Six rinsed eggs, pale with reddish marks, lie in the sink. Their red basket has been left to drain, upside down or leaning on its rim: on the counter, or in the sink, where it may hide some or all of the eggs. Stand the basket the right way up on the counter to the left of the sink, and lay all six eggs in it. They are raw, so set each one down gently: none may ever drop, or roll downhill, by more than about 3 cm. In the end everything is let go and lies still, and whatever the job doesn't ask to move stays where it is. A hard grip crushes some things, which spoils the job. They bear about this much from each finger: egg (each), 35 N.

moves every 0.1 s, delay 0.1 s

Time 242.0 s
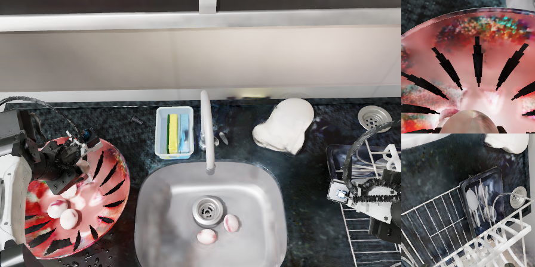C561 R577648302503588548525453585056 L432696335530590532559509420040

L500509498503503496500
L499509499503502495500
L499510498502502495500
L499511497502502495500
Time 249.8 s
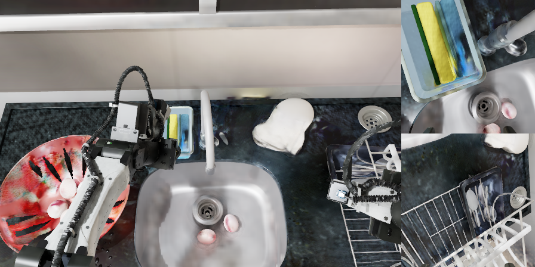C561 R577648302503588548525453585056 L484696348535582546593477470052

L516494504513493495505
L517503497512493495500
L515495500512494496500
L513492501513494496500
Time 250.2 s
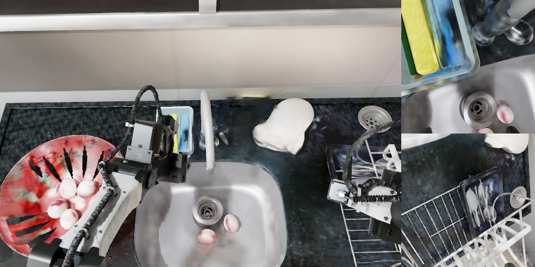C561 R577648302503588548525453585056 L489706343535581547593475475057

L512491500514493495500
L513498493513493495500
L511492498512495496500
L511490498512495495500
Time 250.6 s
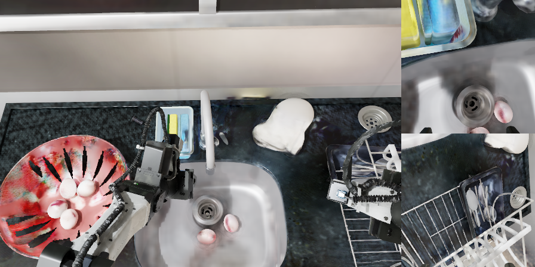C561 R577648302503588548525453585056 L492715337534581548594473479057

L510490497513493495500
L510498488511493495500
L509493494511494496500
L509490496511494496500
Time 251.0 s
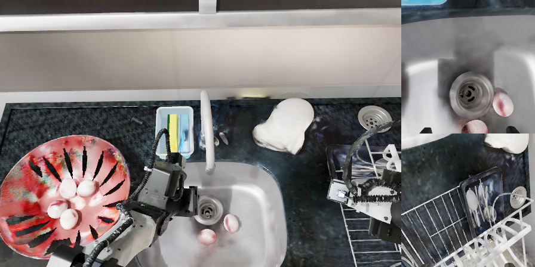C561 R577648302503588548525453585056 L495722329533581549594472483057

L509490496512492496500
L510496487511492496500
L509492492510493496500
L511491495509491497506
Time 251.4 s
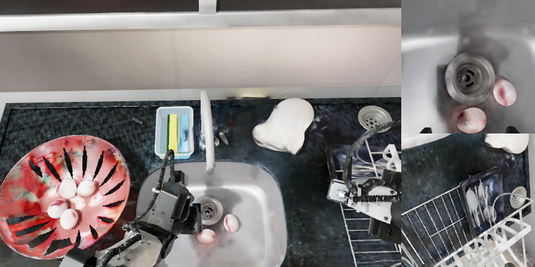C561 R577648302503588548525453585056 L496729320531581550595471488057

L515491497509488497506
L518499489507486498500
L513497493506489498500
L517500500502485500500
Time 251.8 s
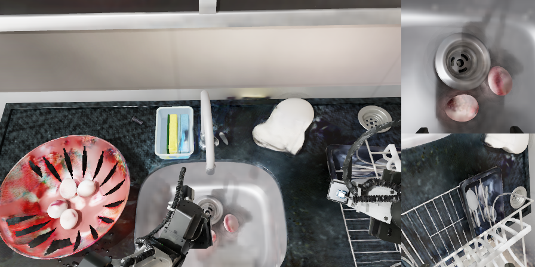C561 R577648302503588548525453585056 L501732315528581552596472493062

L524504504498481503500
L523504506498483503500
L528502505494483506500
L523502506491480508500
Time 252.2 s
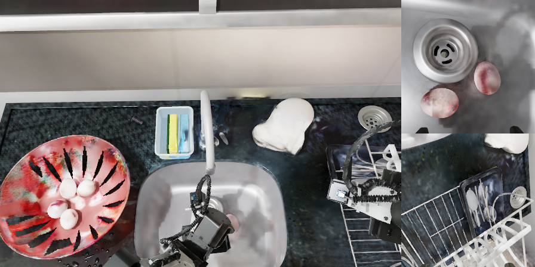C561 R577648302503588548525453585056 L510735312522583552596472504062

L516501507492483508500
L513503502491484509500
L506506498489484511500
L508506501489485511500
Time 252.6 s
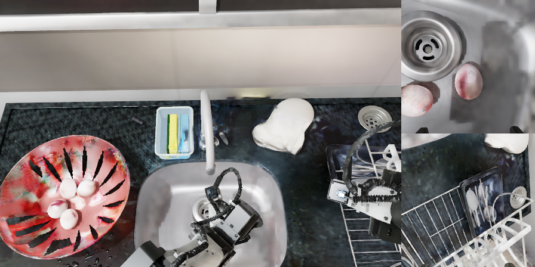C561 R577648302503588548525453585056 L520736315511588546595477522062

L502503499492489510500
L498502497492490510500
L496503497492490510500
L499503500493491510500
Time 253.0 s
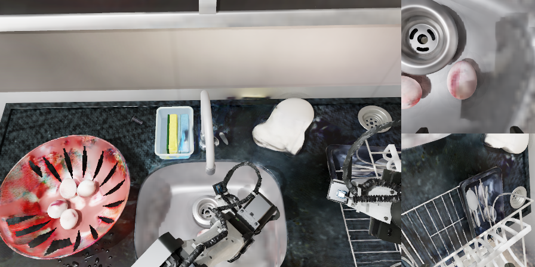C561 R577648302503588548525453585056 L524738317502592539593484533062

L499502498493492509500
L498501497494493509500
L497502497493493510500
L497503497492492510500
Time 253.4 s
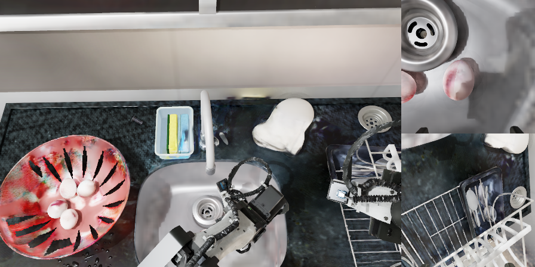C561 R577648302503588548525453585056 L527740318496595532591490541062

L496503496492493510500
L493501493493495509500
L491499491495497507500
L491497492497499506500
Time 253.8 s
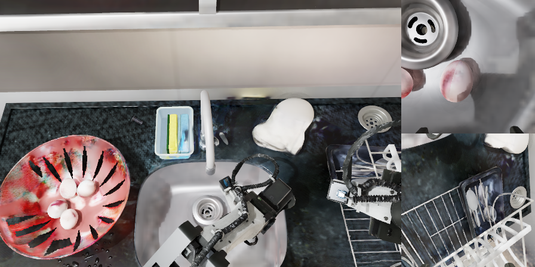C561 R577648302503588548525453585056 L528741319490596526588496547062

L494497494498499505500
L495497495498500504500
L496497497499500504500
L498498498
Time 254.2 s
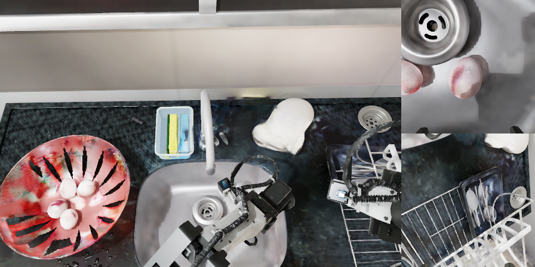C561 R577648302503588548525453585056 L527741318487596524588499548062

L498499499
hold
L498501501
L499501502
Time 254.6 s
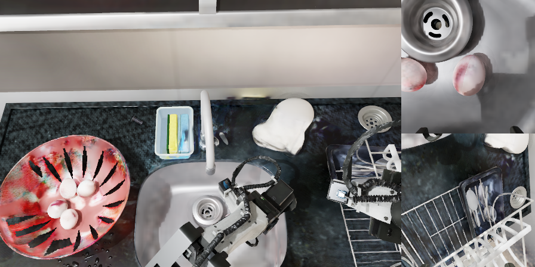C561 R577648302503588548525453585056 L526740317486596523588502548062

L499500502
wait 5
L499513504500503499500
L497526507500507499500
L497540510500509499500
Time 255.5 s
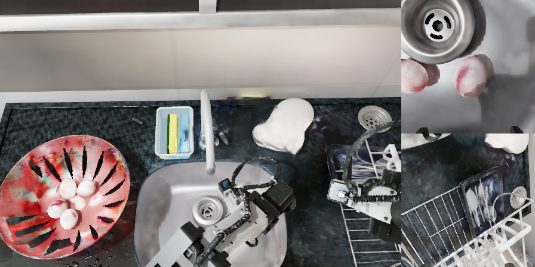C561 R577648302503588548525453585056 L526741317485596524588502548062

L495550511500510499500
L494540509500508499500
L496532509501506498500
L500526510501505497500
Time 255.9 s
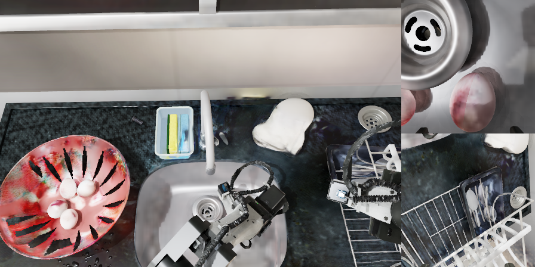C561 R577648302503588548525453585056 L524754319484596523591505541062

L501524509502504497500
L500524508501503497500
L500516507501502497495
L502508507501502497495
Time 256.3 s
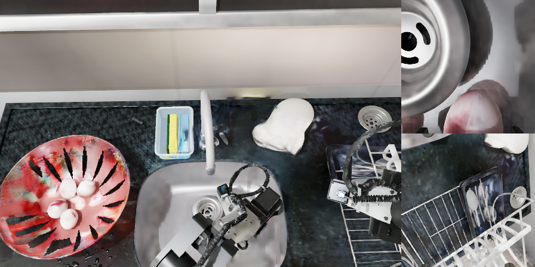C561 R577648302503588548525453585056 L523760320485596524592504539061

L503504506501502497493
L503503505501502497493
L503503505501501497493
L503503505501501497493
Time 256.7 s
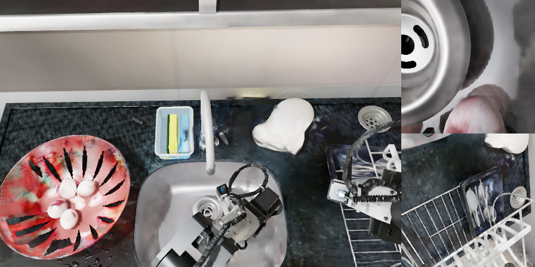C561 R577648302503588548525453585056 L523761320485596525592504539052

L502503504500501497493
L501503502500501498493
L501503499499501499493
L500503497499501499493
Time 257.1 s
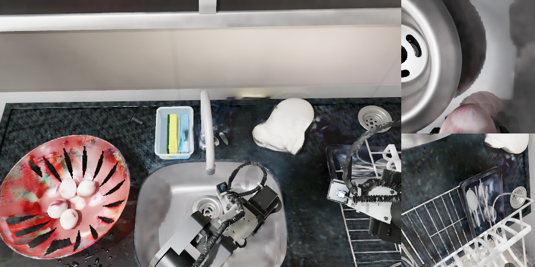C561 R577648302503588548525453585056 L524761322487596526592502539041

L500502497499500500493
L500502497499500500495
L500502497499500500495
L501487494499500500506
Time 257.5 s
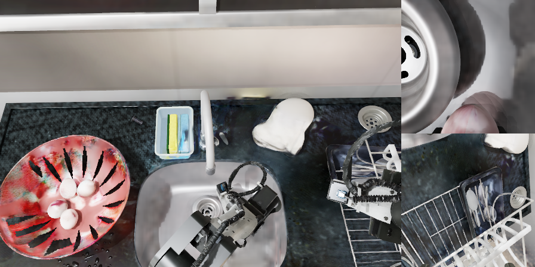C561 R577648302503588548525453585056 L524761322488596526592502538040

L502472492
L499451484502497499500
L496429479506493498500
L489414475510489497500
L497426487510490496500
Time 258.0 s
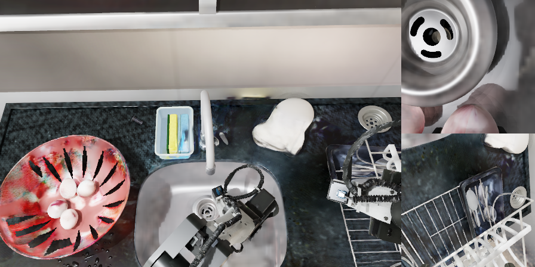C561 R577648302503588548525453585056 L521754316487596524591502540040

L486432484510488498500
L470440480508486500500
L454437470506485501500
L453427475507485500500
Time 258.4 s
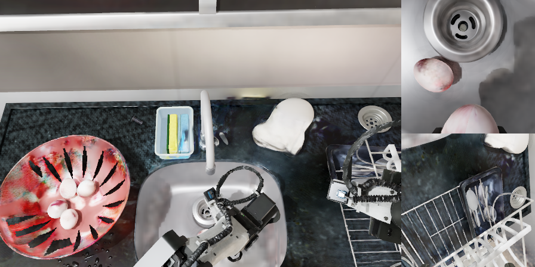C561 R577648302503588548525453585056 L516738310489595529587496549040

L454423482508484499500
L452424487507485499500
L445427489505485501500
L444427493503486502500
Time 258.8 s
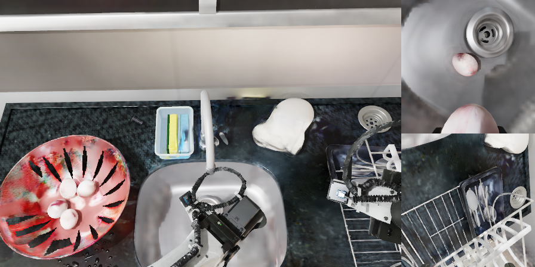C561 R577648302503588548525453585056 L506717305491594533581488558040

L446427495502487503500
L449425499502488503500
L452421504503490502500
L465439500503493502500
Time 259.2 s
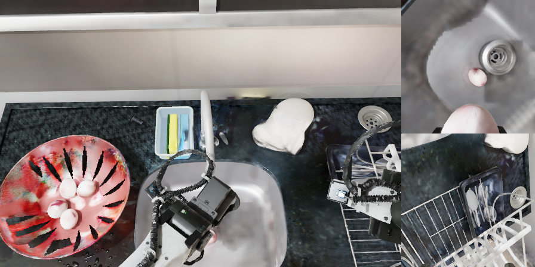C561 R577648302503588548525453585056 L492698306487594533572486568040

L461441499501495502500
L457441499500495502500
L446436506501493501500
L440435508501492500500
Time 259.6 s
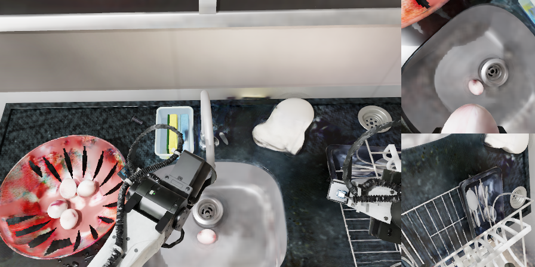C561 R577648302503588548525453585056 L481683311485593533566485574040

L443452503499494500500
L450467500498496500500
L456482500496497500500
L471487498497499500500
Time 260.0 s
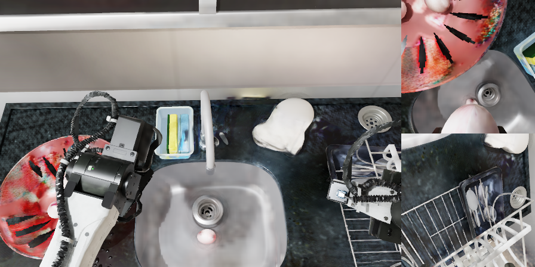C561 R577648302503588548525453585056 L463671317483593532557483580040

L473494503497499500500
L472501504498498500500
L466505509498496499500
L471501507500497500500
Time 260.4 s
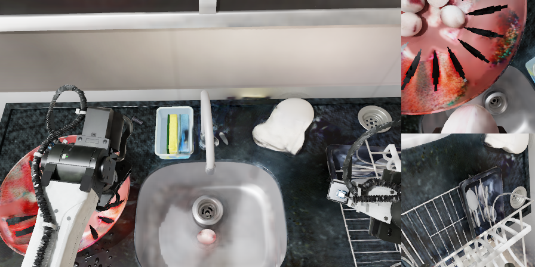C561 R577648302503588548525453585056 L453673318482595526553487584040

L476507509500498499500
L480513512502498499500
L478521514501496499500
L481519511501496500500
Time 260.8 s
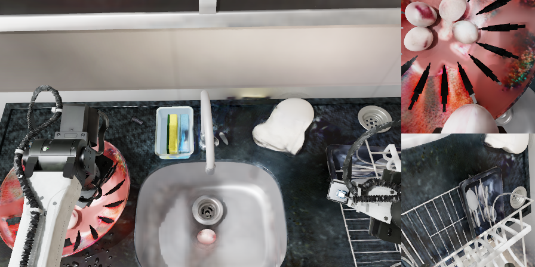C561 R577648302503588548525453585056 L444679321483596522549489586040

L485522510501497500500
L490523509502497500500
L490525508501497499500
L490524508501496500500
